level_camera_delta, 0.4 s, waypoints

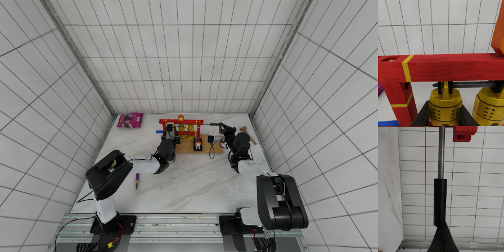R 176 565 484, -31 0 95, -1 -100 0, 0. L -101 608 491, 2 -1 100, 100 1 -2, 36. Camera 794, -1 77 64, 100 1 0

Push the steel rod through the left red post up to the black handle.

R501501502500500500500 L500500500500500500489
